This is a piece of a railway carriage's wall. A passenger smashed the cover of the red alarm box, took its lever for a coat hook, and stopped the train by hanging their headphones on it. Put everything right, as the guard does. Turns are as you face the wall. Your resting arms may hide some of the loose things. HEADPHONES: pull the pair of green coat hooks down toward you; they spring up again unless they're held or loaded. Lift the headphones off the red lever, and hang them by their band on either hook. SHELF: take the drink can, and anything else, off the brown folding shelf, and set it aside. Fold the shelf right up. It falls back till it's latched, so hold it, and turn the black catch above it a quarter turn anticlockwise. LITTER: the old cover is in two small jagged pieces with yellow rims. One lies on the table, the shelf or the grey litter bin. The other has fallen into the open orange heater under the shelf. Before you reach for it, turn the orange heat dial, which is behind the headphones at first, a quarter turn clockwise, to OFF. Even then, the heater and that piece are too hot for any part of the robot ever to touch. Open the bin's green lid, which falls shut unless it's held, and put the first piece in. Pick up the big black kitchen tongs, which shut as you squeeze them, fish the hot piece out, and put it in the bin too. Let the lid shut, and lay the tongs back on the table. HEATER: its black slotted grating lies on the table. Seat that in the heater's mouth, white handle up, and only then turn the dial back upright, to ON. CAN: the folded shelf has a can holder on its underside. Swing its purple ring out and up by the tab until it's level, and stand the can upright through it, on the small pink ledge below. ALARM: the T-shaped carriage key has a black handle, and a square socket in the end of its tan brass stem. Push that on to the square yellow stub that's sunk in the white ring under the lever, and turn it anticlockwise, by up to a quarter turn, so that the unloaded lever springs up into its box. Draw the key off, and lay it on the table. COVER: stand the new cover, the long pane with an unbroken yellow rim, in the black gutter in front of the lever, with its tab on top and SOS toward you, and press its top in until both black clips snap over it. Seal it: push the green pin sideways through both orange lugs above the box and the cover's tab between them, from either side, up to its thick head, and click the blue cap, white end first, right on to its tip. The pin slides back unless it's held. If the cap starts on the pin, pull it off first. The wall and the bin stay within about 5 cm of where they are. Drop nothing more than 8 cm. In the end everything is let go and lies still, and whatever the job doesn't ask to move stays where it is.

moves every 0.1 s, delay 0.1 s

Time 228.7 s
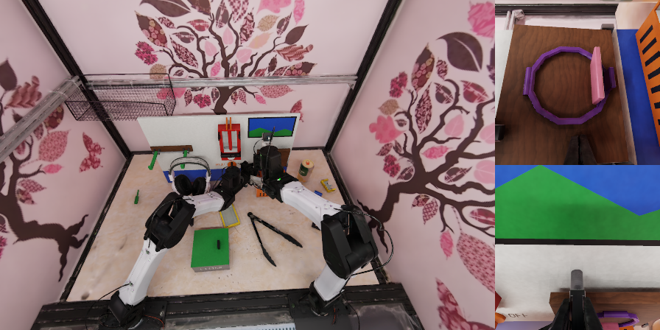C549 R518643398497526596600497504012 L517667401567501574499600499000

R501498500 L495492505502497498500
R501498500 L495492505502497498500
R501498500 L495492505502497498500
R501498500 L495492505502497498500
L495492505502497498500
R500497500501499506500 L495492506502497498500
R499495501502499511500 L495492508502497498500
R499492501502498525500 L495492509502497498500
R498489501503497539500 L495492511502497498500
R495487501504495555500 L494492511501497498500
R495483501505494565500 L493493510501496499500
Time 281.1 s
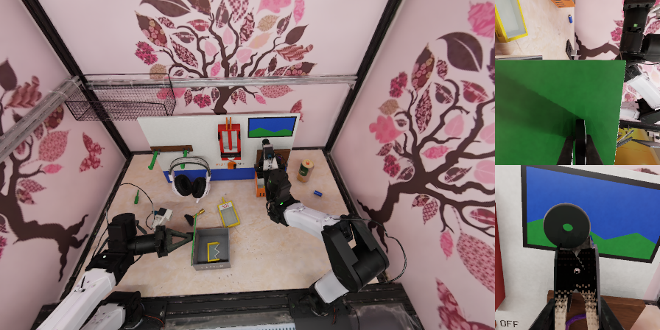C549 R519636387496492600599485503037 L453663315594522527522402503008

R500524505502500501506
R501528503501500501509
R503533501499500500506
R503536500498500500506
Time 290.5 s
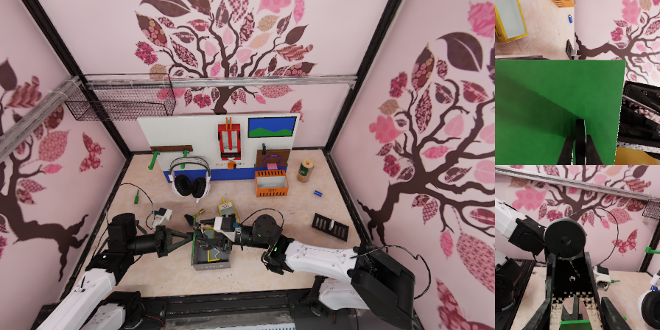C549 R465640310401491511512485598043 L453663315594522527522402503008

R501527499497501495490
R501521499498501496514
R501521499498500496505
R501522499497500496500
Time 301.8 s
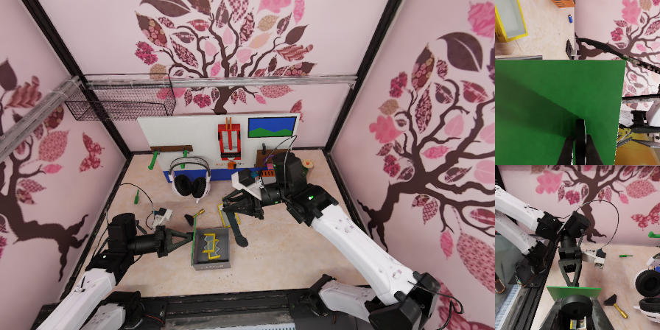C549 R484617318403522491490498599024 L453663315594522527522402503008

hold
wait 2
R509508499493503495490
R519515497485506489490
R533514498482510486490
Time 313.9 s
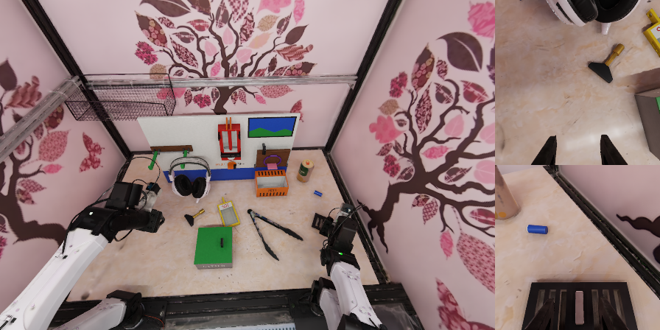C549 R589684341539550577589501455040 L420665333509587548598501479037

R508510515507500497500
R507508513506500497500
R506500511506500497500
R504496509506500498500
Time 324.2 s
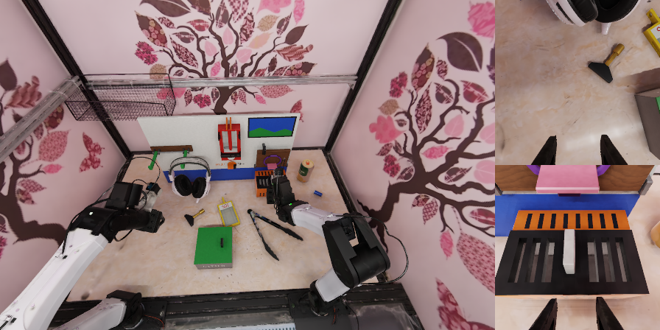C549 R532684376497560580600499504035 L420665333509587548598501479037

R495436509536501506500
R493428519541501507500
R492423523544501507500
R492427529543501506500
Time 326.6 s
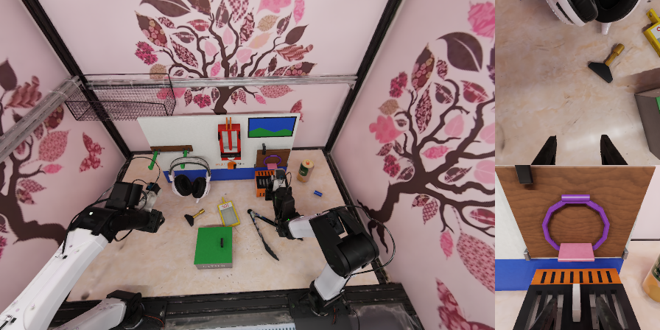C549 R530670381497517598600500503035 L420665333509587548598501479037

hold
R501502500
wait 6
R499497507504500501500
R498492514508499502500
R498498524509499501500
R497507530508499500500
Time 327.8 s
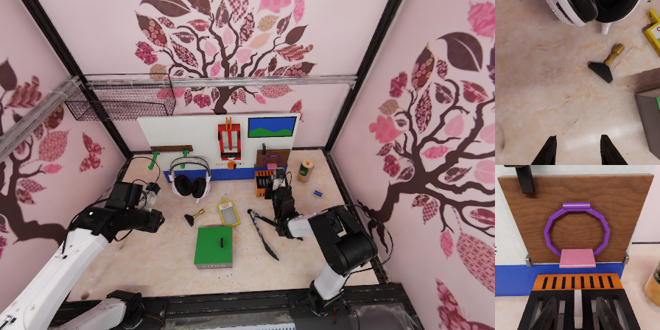C549 R529669383496514599600501503035 L420665333509587548598501479037

R499514530504499499500
R499515527501499498500
R499509525500498497500
R498508525500498497500
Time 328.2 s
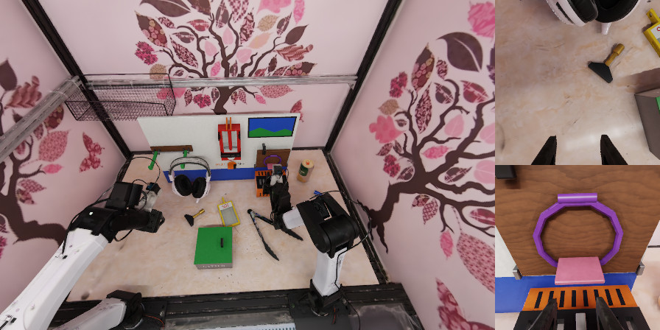C549 R528673392497511599600502502035 L420665333509587548598501479037

R499509523500498497500
R500507522
R501504515
R500501510
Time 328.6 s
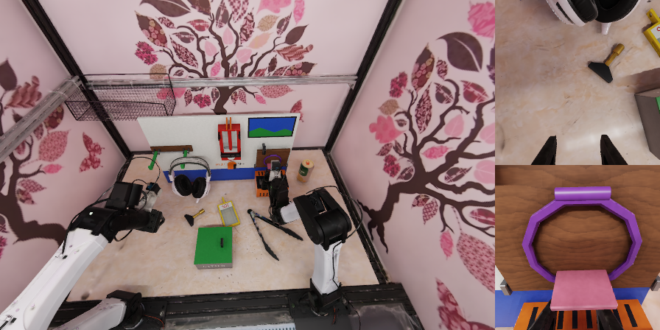C549 R528675398497512599600502503035 L420665333509587548598501479037

R500499506502499499495
R500499506502499499495
R500499506502499499495
R501499506502499499495
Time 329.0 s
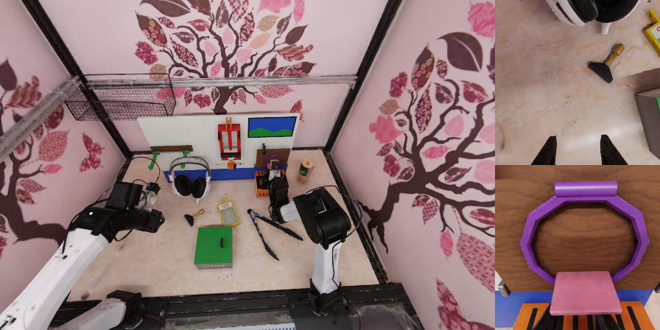C549 R527675399496513599600501504031 L420665333509587548598501479037

R501498505502499499495
R500497503502499500495
R499496501502499500495
R499496500502499500495
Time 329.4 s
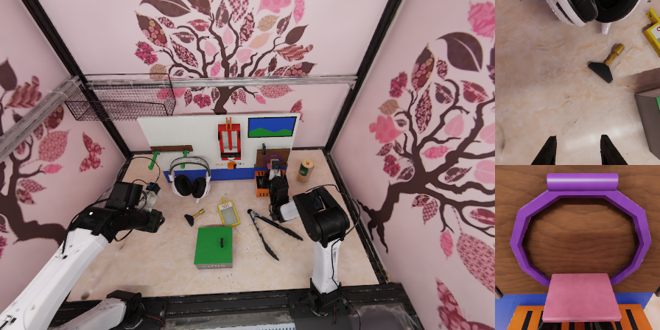C549 R528676400497513599600500503024 L420665333509587548598501479037

R498496500502499500495
R498496500502499500495
R497496500502499500495
R498496500502499500495
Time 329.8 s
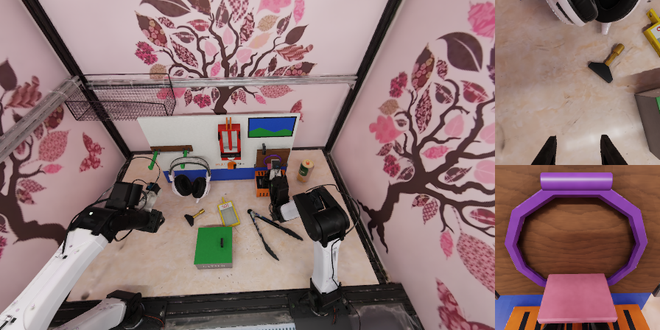C549 R529676400497512599600500503020 L420665333509587548598501479037

R498496500502499500495
R500510490491499498508
R500523479481499496500
R502523467474500495500
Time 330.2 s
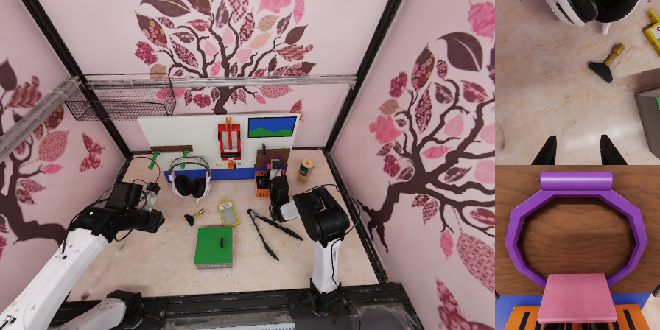C549 R529676400497513599600500503020 L420665333509587548598501479037

R504523455468500494500
R504517452469500495500
R505512452471501496500
R505508455473502497500
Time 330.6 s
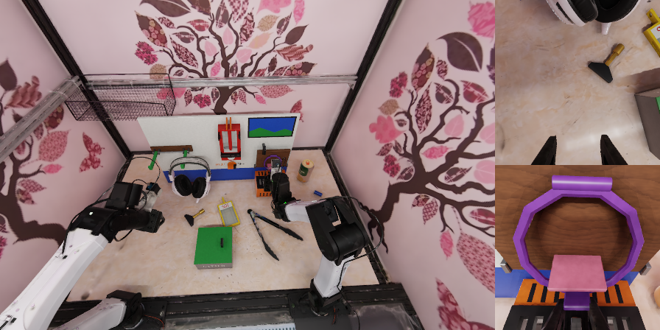C549 R529674393497532595600496505020 L420665333509587548598501479037

R505504457474502498500
R506501461474503498500
R506498463474503498500
R506493465474503498500
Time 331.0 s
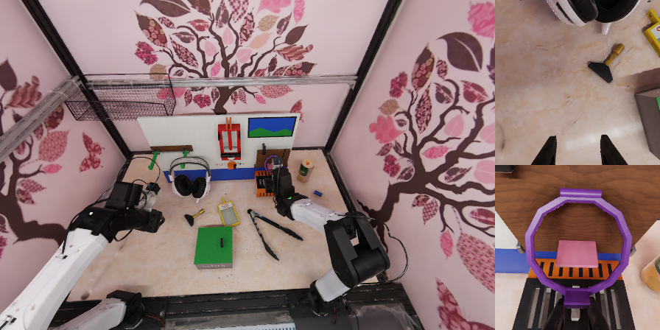C549 R530669385497548588600496506020 L420665333509587548598501479037

R506489466475503498500
R506482471477503498500
R506474475479503499500
R502462489489502502500
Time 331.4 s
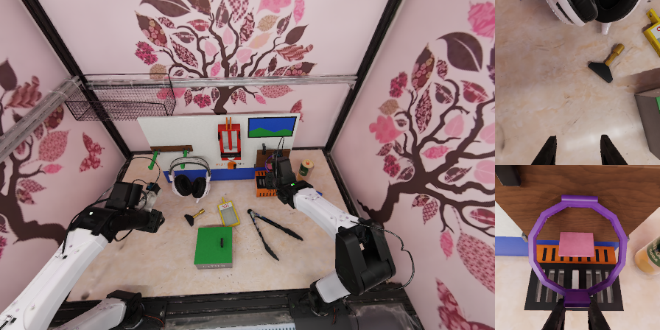C549 R530663381498564577600495506020 L420665333509587548598501479037

R498454503497502505500
R498470504500502504500
R498484503500502503500
R498492502
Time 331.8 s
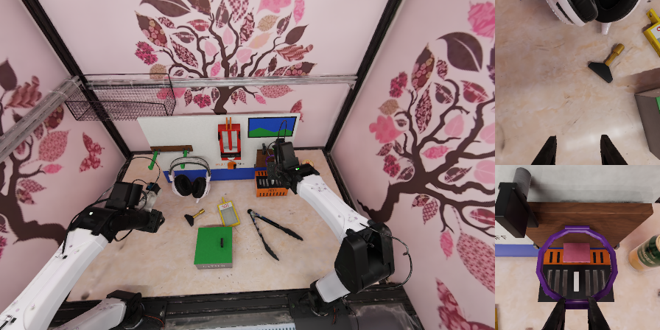C549 R530651382498568573600498505020 L420665333509587548598501479037

R498492502
R498492502
R498492502
R498492502
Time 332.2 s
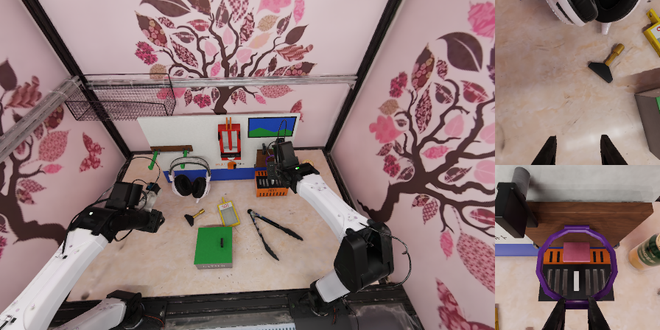C549 R530651382498569573600498505020 L420665333509587548598501479037

R498492502
R499492502
R498492502
R498492502503500501522
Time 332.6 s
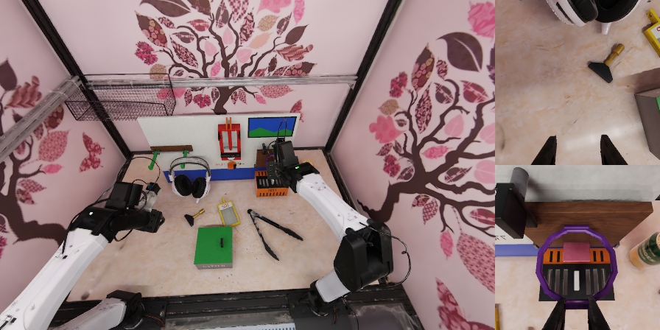C549 R530651382498569572600499504020 L420665333509587548598501479037

R499492502503500500522
R501501497500500499512
R507520488492500496500
R508525486490501496500
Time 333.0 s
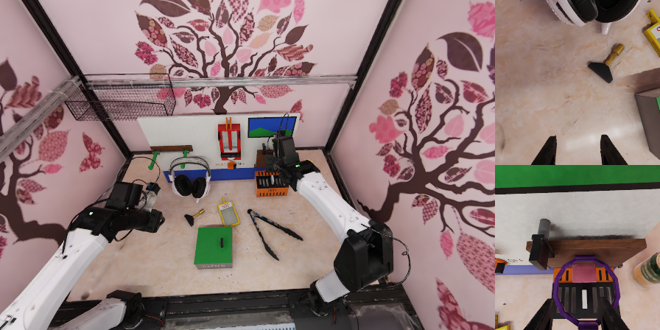C549 R527643386495560580600503504041 L420665333509587548598501479037

R508525486490500496500
R507517482491500496500
R506505479494500497500
R510486479504500500510
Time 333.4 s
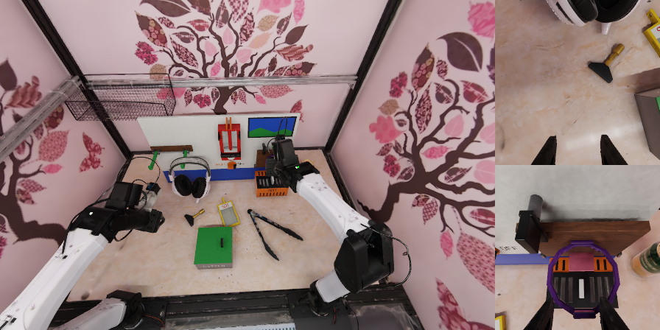C549 R528648383496566575600501504041 L420665333509587548598501479037

R514475480513500502510
R526483487520500502521
R533491499525499502517
R541505507524499500516
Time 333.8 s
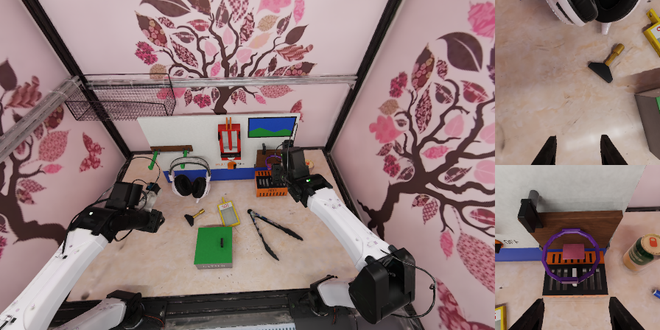C549 R535644374496558582600503503062 L420665333509587548598501479037

R539509511523497499508
R534506516523494498510
R531502520524493497507
R528499524524493496509
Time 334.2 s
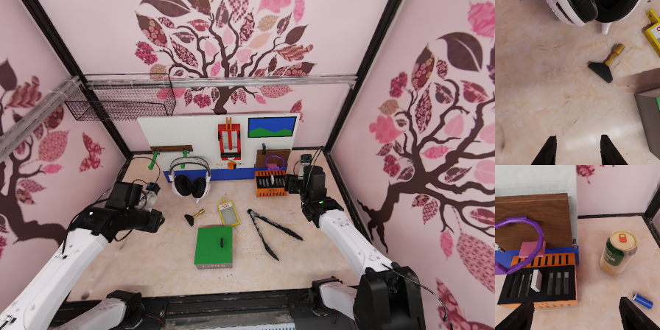C549 R551655374500546589600502499078 L420665333509587548598501479037

R526501527523493496506
R525505529520493496507
R526506529520493495505
R525510530518493496505
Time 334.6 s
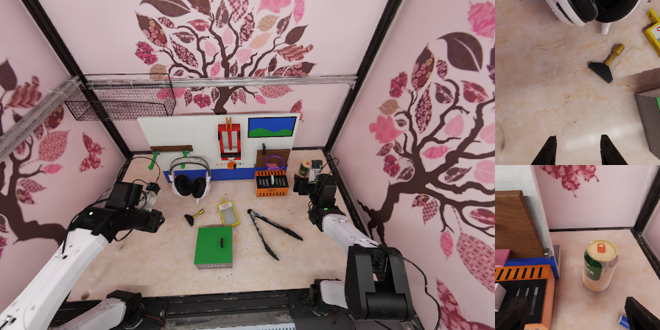C549 R563662380500533594600501500088 L420665333509587548598501479037

R525515529515493496500
R519523523508494498500
R513528516502494500500
R504513512502494499500
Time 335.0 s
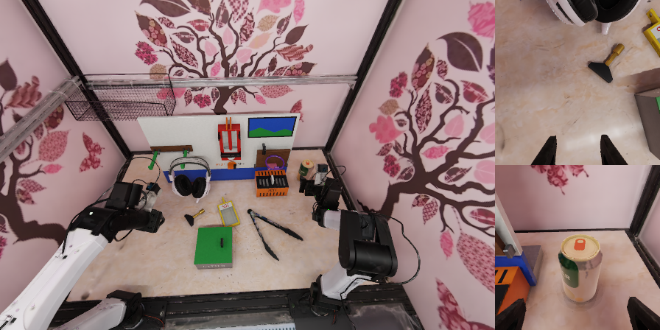C549 R573674387499529596600501501091 L420665333509587548598501479037

R500500510504495499500
R498490509505496498500
R499489509505497498500
R499491509504497498500
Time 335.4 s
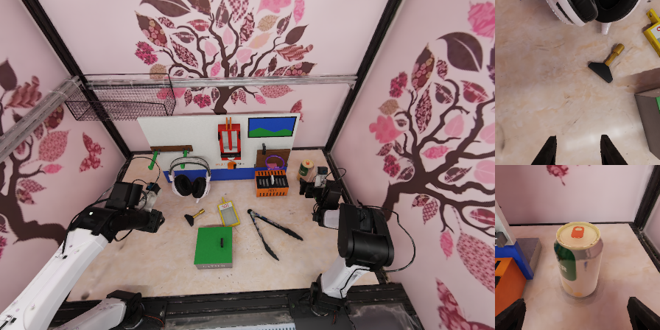C549 R573678387497530595600502503091 L420665333509587548598501479037

R499491508504497498500
R500494507504498498500
R500500503
R501502501
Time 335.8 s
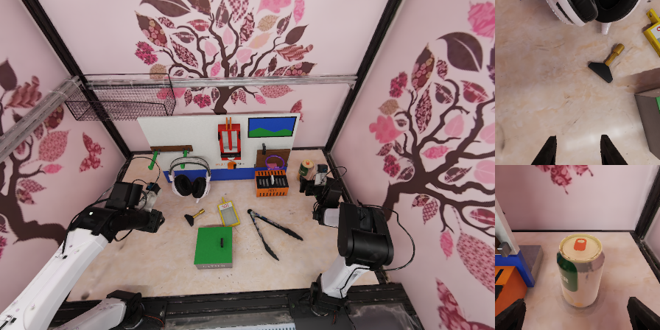C549 R573675389495526596600500505091 L420665333509587548598501479037

hold
hold
hold
hold
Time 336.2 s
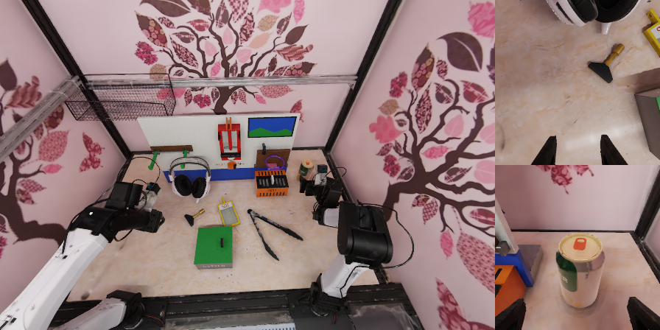C549 R573675389495526597600500505091 L420665333509587548598501479037

hold
R500502506
R500503512
R500506524
R500508530
R500507523
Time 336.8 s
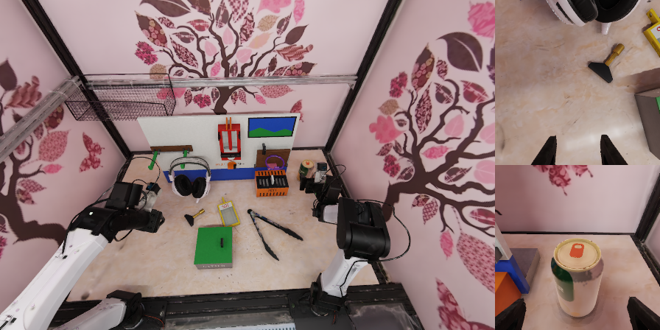C549 R574676394495525597600500505091 L420665333509587548598501479037

R497508520
R497508517
R498509519
R498508512
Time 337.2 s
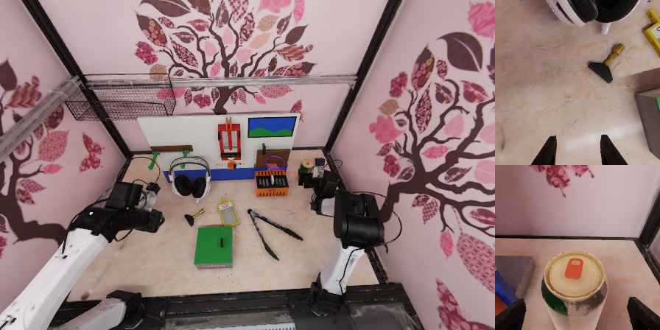C549 R574677401494525597600499506091 L420665333509587548598501479037

R498507510
R497506509
R497507511
R497509509497501501500
